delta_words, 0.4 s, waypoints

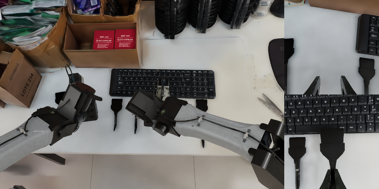R 11 816 279, -1 90 43, 100 4 -6, 8. L -231 804 307, 0 83 55, 99 -6 9, 35. Camera 864, -5 92 39, 100 6 0

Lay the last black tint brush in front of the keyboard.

R left 7 down 17 near 7 cw 1 tipright 2 close 8 L left 60 down 9 tipaway 2 ccw 2 tipleft 2 open 1
